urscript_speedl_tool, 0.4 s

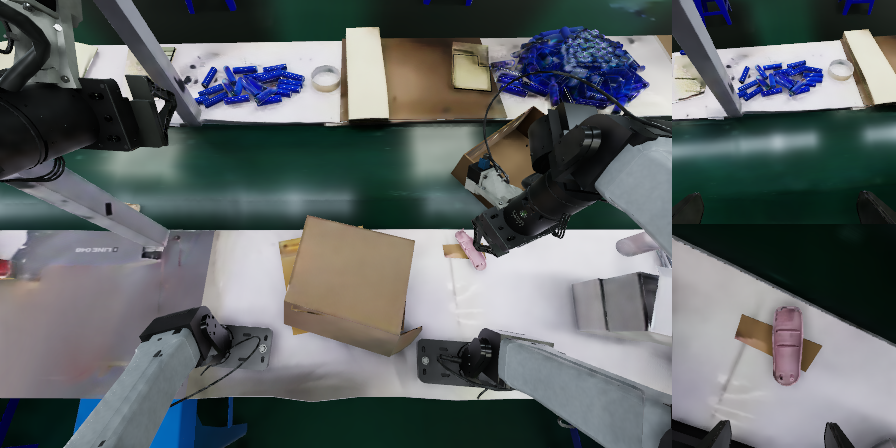R 268 461 157, 0 100 -2, 92 1 40, 57. L -253 246 265, 5 56 83, 100 2 -7, 92. Camera 557, -2 93 38, 100 2 0

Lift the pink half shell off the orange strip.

speedl(in_tool([0.013, 0.008, 0.066, 0.00, 0.00, -0.02]), a=5) # right
rq_move(114) # right
speedl(in_tool([0.000, 0.000, 0.000, 0.00, 0.00, 0.00]), a=5) # left
rq_move(0) # left
